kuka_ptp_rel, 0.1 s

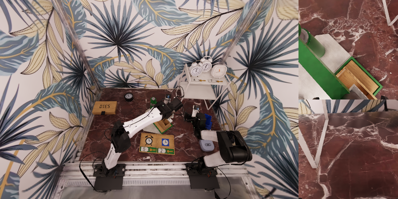R joints 2 87 23 41 6 3, 391 -309 92, 91 -7 -40, -8 -100 -1, 91. L joints -57 117 116 -60 -27 -41, 336 -68 211, 60 -11 -79, -17 -98 0, 61. Camera -94 68 887, 62 -3 -79, -1 -100 3

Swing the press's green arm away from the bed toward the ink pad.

L: PTP_REL {A1 -0.01, A2 -0.04, A3 0.07, A4 -0.10, A5 0.00, A6 0.00}
L: GRIP(59.7)
